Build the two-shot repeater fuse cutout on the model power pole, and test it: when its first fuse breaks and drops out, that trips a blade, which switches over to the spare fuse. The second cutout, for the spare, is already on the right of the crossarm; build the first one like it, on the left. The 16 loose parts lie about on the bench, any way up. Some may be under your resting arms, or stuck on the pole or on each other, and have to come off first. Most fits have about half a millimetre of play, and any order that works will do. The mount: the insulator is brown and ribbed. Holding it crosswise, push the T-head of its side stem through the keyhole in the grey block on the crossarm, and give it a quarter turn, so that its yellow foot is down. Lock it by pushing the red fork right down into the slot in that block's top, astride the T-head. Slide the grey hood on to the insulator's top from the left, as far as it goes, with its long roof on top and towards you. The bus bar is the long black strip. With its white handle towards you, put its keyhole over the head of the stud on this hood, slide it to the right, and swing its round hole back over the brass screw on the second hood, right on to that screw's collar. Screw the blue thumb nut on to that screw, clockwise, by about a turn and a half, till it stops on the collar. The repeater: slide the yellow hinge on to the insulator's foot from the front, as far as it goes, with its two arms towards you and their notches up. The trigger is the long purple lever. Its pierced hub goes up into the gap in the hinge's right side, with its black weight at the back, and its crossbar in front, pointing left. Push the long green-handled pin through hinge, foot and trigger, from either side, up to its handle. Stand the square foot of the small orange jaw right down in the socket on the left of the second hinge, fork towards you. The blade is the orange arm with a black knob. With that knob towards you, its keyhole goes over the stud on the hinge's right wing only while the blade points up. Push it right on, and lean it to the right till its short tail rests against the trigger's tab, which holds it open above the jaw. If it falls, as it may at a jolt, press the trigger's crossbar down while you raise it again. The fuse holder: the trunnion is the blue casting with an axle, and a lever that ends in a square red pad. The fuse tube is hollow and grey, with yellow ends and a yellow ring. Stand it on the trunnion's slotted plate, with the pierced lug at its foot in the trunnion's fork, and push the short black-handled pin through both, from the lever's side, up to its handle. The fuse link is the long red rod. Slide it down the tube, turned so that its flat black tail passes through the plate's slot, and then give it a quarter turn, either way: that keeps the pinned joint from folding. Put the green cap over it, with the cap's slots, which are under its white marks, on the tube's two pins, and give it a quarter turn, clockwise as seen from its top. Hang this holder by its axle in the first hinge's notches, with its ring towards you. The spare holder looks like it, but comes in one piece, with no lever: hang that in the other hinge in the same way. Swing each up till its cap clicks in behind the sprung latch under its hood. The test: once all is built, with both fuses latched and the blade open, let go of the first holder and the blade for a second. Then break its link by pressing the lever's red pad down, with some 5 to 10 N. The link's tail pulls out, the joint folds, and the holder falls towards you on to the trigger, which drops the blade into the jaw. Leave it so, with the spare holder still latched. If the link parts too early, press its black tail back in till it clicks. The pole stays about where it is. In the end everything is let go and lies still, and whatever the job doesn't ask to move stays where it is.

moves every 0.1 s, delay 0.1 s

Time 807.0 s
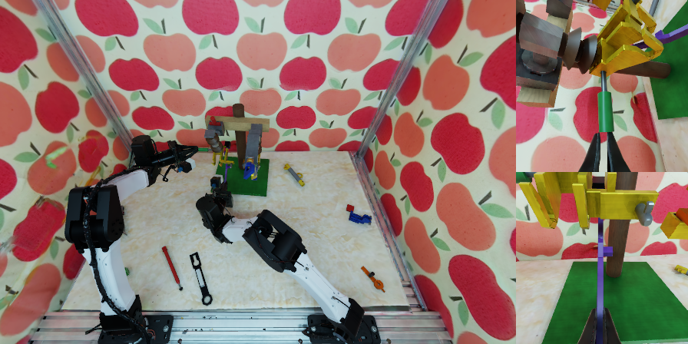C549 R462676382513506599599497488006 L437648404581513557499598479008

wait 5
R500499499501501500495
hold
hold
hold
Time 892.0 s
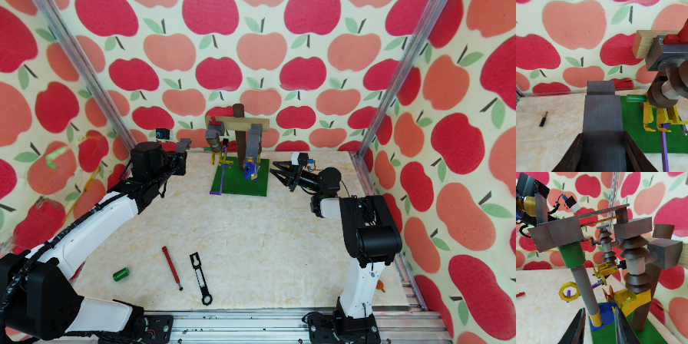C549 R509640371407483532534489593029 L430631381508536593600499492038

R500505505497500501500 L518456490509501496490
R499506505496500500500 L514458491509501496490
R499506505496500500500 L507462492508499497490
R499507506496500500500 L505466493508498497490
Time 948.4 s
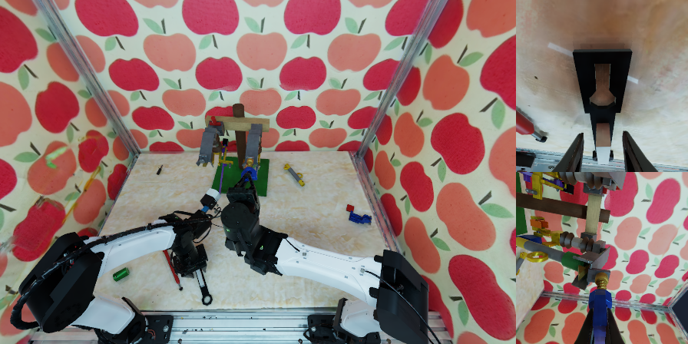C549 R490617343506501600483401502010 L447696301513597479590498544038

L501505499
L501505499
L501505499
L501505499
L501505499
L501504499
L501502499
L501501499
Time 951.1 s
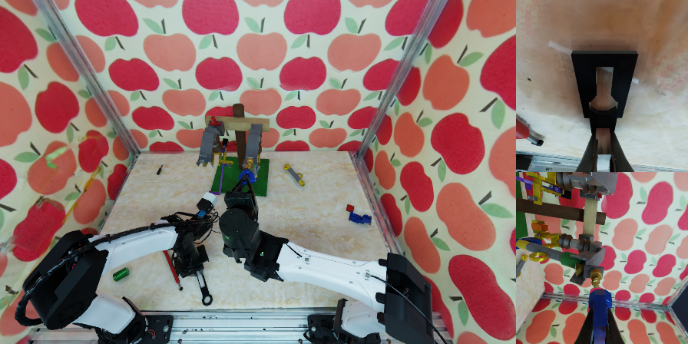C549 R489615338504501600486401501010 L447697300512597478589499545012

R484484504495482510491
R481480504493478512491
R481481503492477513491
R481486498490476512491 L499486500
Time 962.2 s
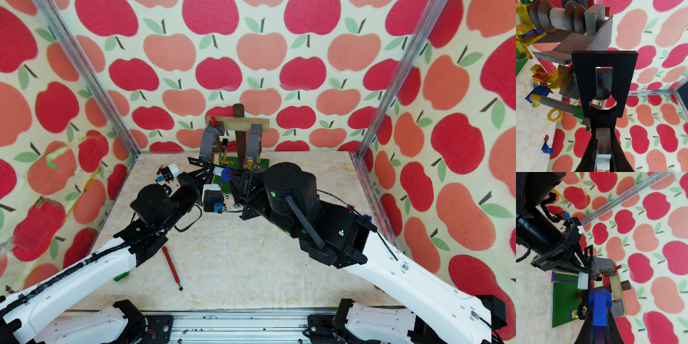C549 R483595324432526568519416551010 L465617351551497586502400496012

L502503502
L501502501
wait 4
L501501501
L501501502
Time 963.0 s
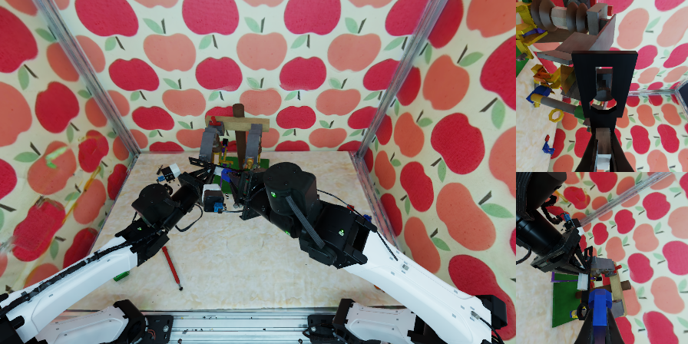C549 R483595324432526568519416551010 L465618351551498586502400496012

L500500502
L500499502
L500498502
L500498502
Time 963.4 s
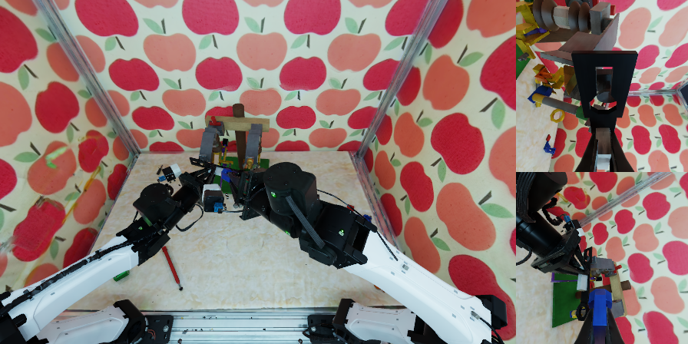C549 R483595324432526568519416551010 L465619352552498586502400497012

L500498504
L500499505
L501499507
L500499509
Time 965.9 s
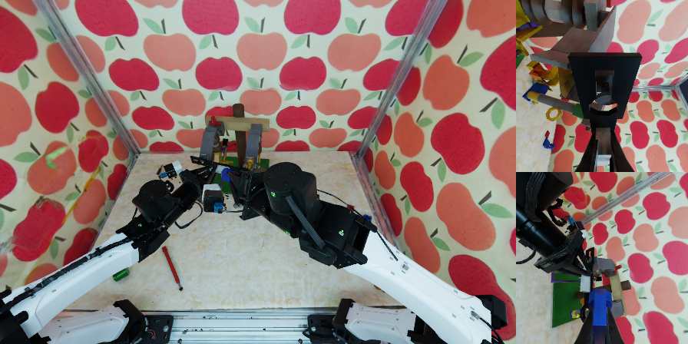C549 R483595324432526568519416551010 L466617352556498583502400496012

L495501503
L496501504
L496501505
L496501506
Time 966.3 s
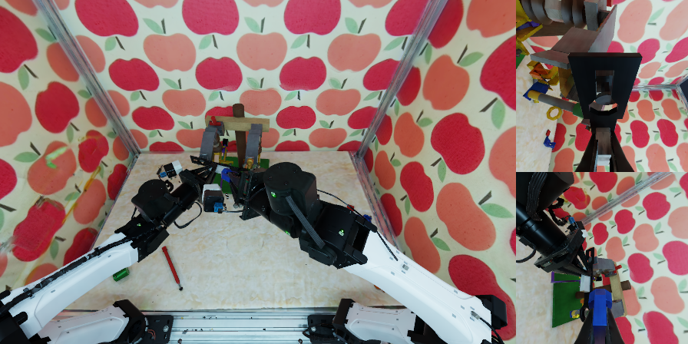C549 R483595324432526568519416551010 L466617352556498583502400496012

L497502508
L497502509
L497502509
L497503508
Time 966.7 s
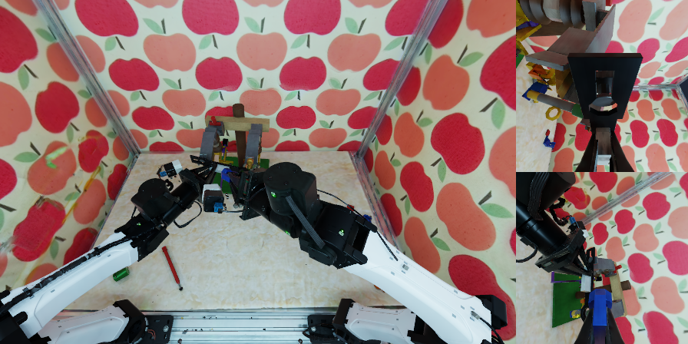C549 R483595324432526568519416551010 L466618354556499583503400497012

L498501503
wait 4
L502501499500502500490
L506502498500504499490
L509502497500504499490
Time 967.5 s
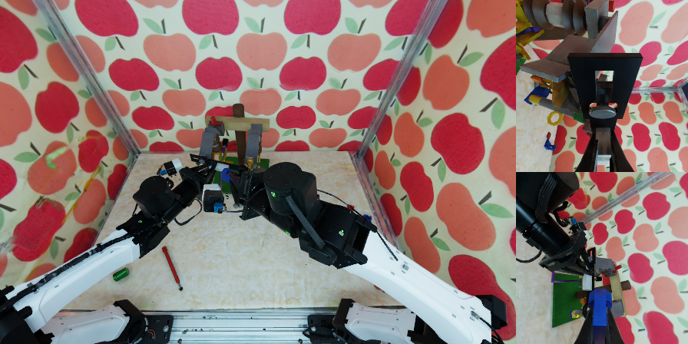C549 R483595324432526568519416551010 L466618355556499583503400497012

L510502496500503499490
L511501496
L511500495
L514500495
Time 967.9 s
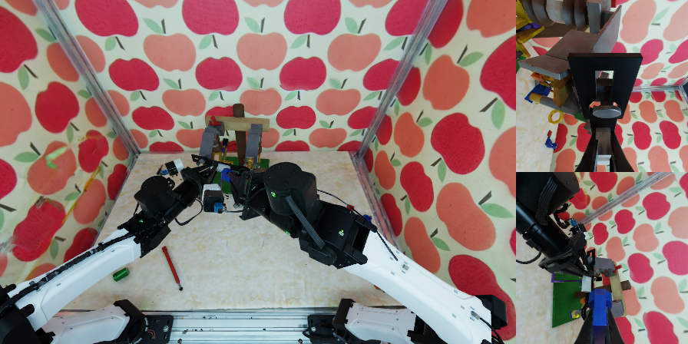C549 R483595324432526568519416551010 L467618355556500583503400498012

L514499495
L513498495500503498490
L512498495500503497490
L512498495500504497490
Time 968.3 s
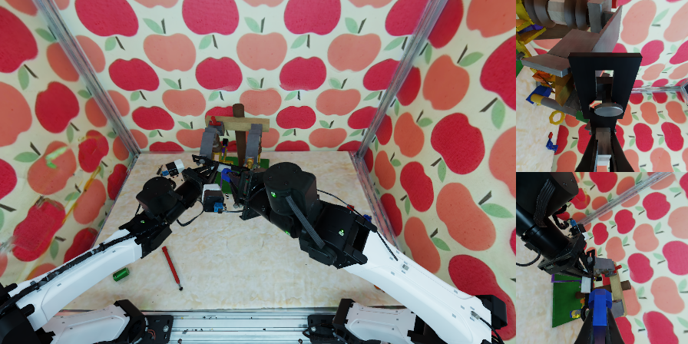C549 R483595324432526568519416551010 L467619355555500584504400497012

L512498495500504497490
L512498495500504497490
L512498495500504497490
L512498495500504497490
L512498495500504498490
L512498495500504498490
L512498495500504498490
L512498495500504498490
L512498495500504498490
L512498495500504497490
L509498495501504497490
L507497496501505497490
L505497497501504497490
L503497498501504497490
L506498496501504497490
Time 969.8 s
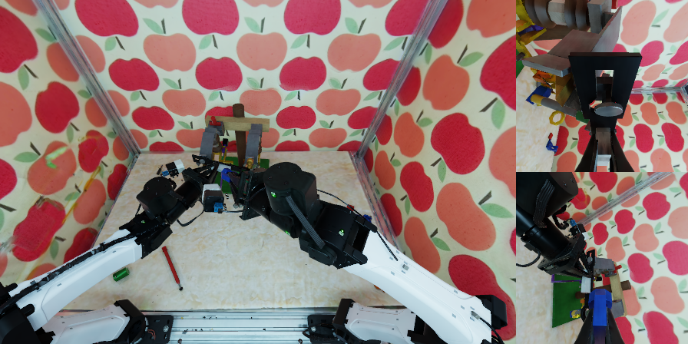C549 R483595324432526568519416551010 L467619355555500584504400497012

L509497495501504497490
L510497495501503497490
L513498494501503497490
L516498493501503497490
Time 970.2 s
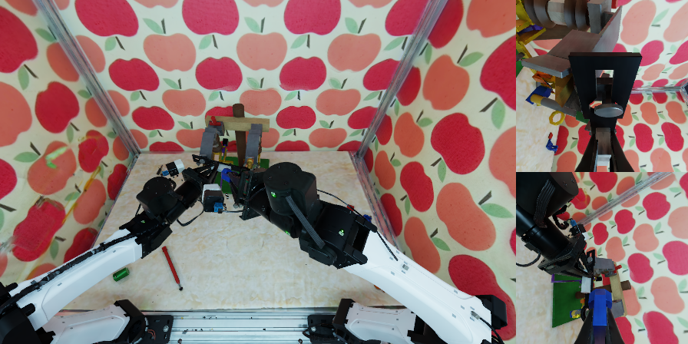C549 R483595324432526568519416551010 L467619355554500584504400497012

L515498493501504497490
L515498493501505497490
L515498493500506497490
L515498493500506497490
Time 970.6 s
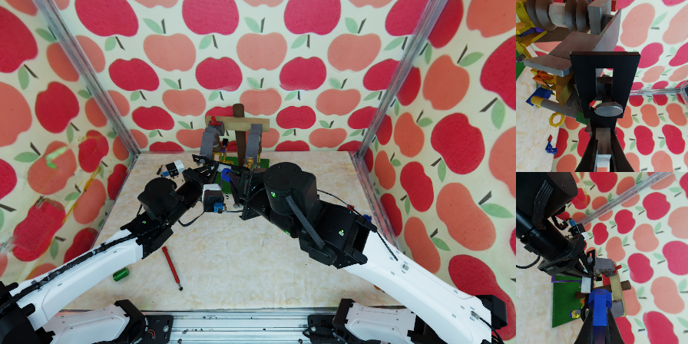C549 R483595324432526568519416551010 L467619355553500585504400497012

L515498493500506497490
L515497493501506497490
L515497493501506497490
L515498493500506497490
L515498493500506497490
L515498493500506497490
L515498493500506497490
L515498493500506497490
L515498493500506497490
L515498493500506497490
L512497494500506497490
L509497494500505497490
L505497496500504497490
L502497498500503497490
L502497498500503497490
L506497496500503497490
L508497495500503497490
L510497494500503497490
L513497494500503497490
L516497493500503497490
L517497493500504497490
L516497493500505497490
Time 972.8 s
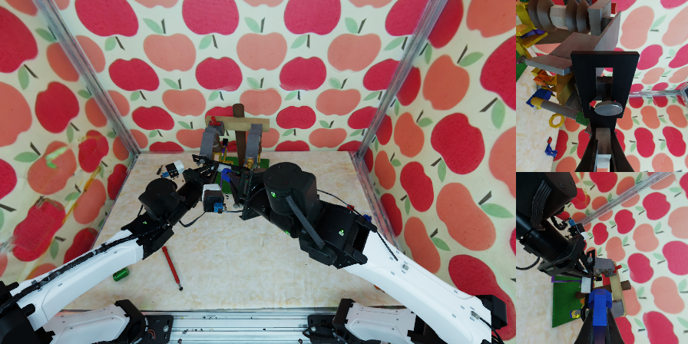C549 R483595324432526568519416551010 L467619355550500586505400497012

L516497493500506497490
L517497493500506497490
L516497493500506497490
L516497493500506497490
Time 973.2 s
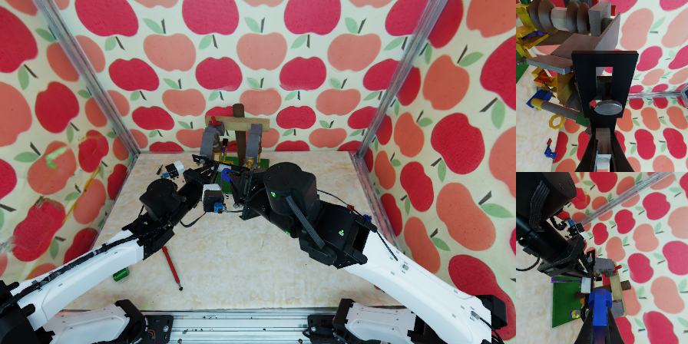C549 R483595324432526568519416551010 L467619355550500587505400497012

L517497493500507497490
L517497493500507497490
L517497493500507497490
L516497493500507497490
L517497493500507497490
L517497493500507497490
L516497493500507497490
L517497492500507497490
L513497493500506497490
L510497494500506497490
L505497496500504497490
L501497498500503497490
L501497498500503497490
L505497497500503497490
L508498495500503497490
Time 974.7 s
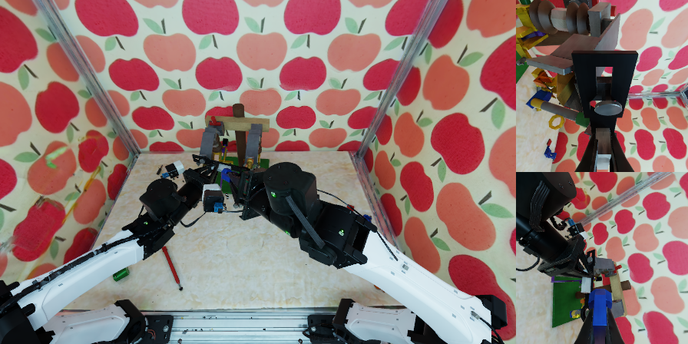C549 R483595324432526568519416551010 L467619355550500587504400497012

L511498494500503497490
L511498494500503497490
L513498494500503497490
L516498493500504497490
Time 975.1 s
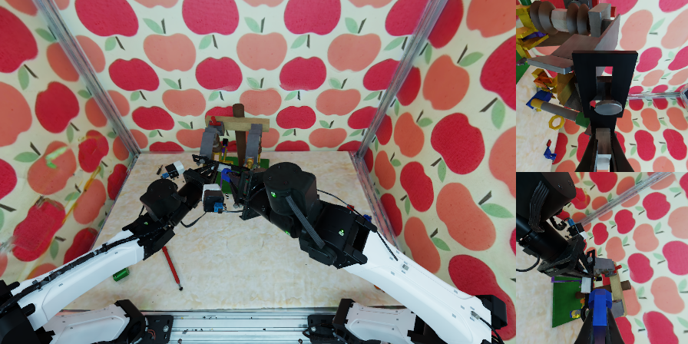C549 R483595324432526568519416551010 L467619355549500587504400497012

L518498492500504497490
L518498493500505497490
L517497493500506497490
L518497492500507497490
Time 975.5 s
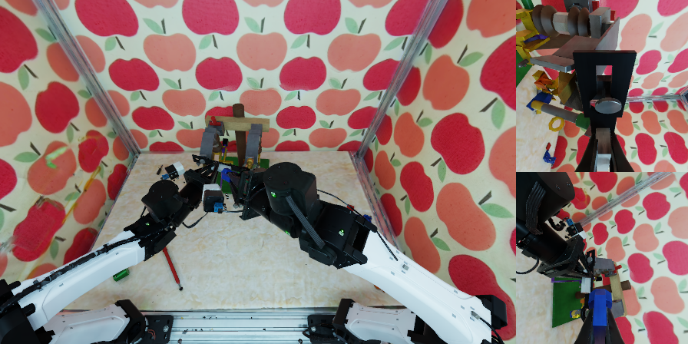C549 R483595324432526568519416551010 L467619355546500589505400497012

L518497492500507497490
L518497492500507497490
L518498493500507497490
L518497493500507497490
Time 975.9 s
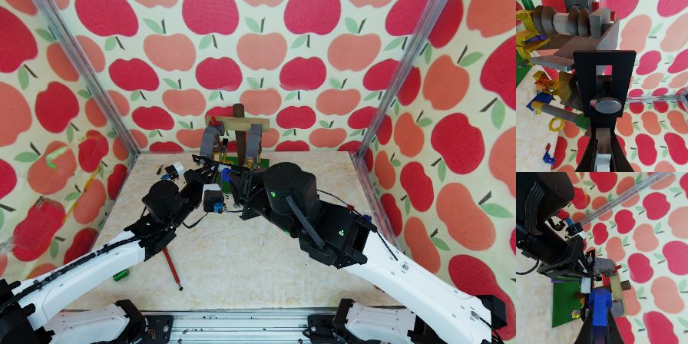C549 R483595324432526568519416551010 L467619355546500589505400497012

L518497492500508497490
L518497492500508497490
L518497492500508497490
L518497492500508497490
L518498492500508497490
L518497493500508497490
L515497493500508497490
L513497493500507496490
L510496495500507496490
L508497496500506496490
L507496496500506496490
L504496497500506495490
L502496497500505495490
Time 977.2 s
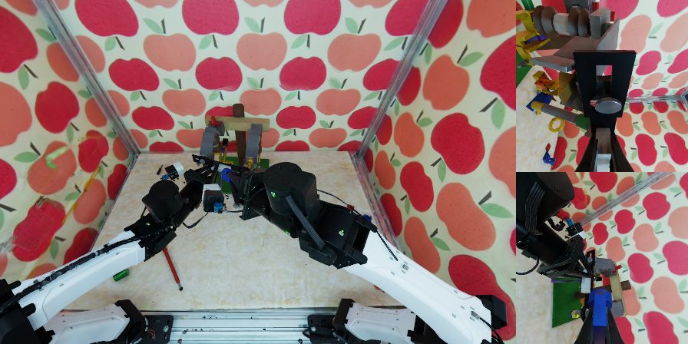C549 R483595324432526568519416551010 L467619355546499589504400497012

L500496498500504495490
L497496498500503495490
L498496498500503495490
L499496497500503495490
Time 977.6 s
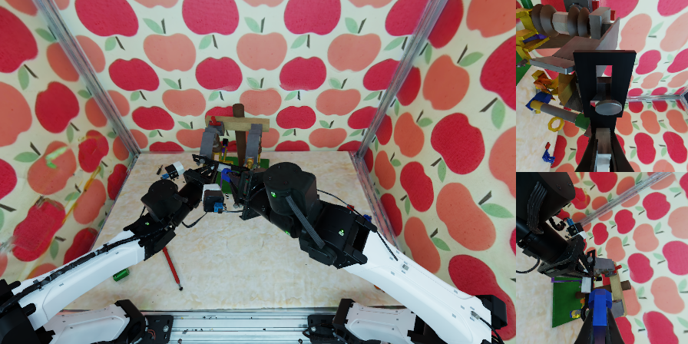C549 R483595324432526568519416551010 L467619355547499588504400497012

L499497497500503495490
L499497497500503495490
L499497497500503495490
L499497497500502495490
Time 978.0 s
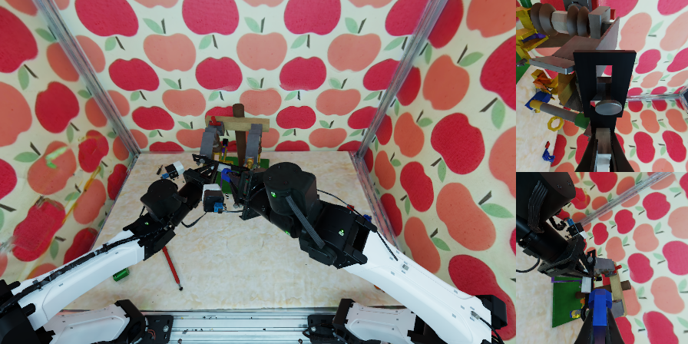C549 R483595324432526568519416551010 L467618355548499588504400497012

L499497497500502495490
L499497497500502495490
L499497497500502495490
L499497497500502495490
L499497497500502495490
L499497497500502495490
L499497497500502495490
L498496498500502495490
L498496498500502496490
L497496499500501497490
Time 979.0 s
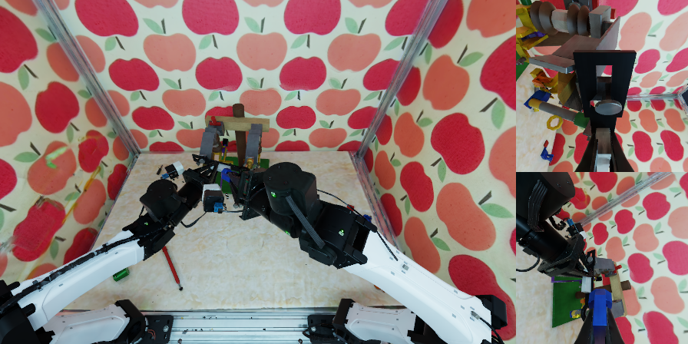C549 R483595324432526568519416551010 L467618355549499587502400497012

L497495499
L496497500
L495498500
L495498501
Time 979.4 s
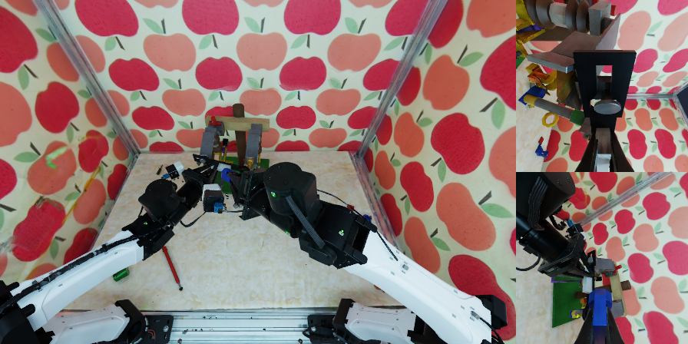C549 R483595324432526568519416551010 L467618355550497586498400498012

L495499501
L495499501
L495499501
L495499501
L495499501
L495499501
L496499500
L497500500
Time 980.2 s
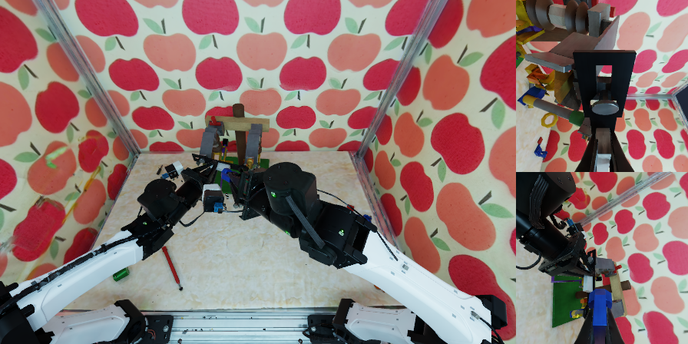C549 R483595324432526568519416551010 L466617355550497587497400498012

hold
hold
hold
L502501498
L504502497
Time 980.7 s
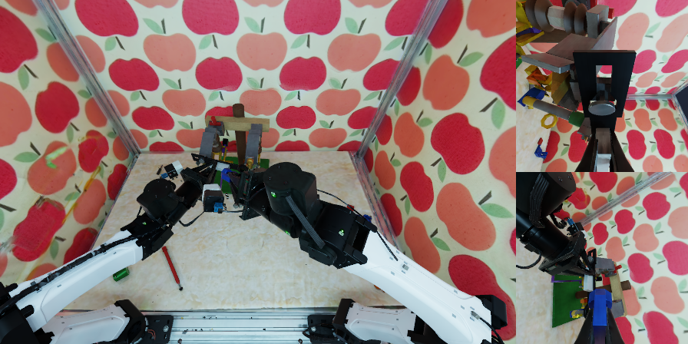C549 R483595324432526568519416551010 L466617355550497587498400497012

L506502496
L507502496500499502490
L508503497
L508503497
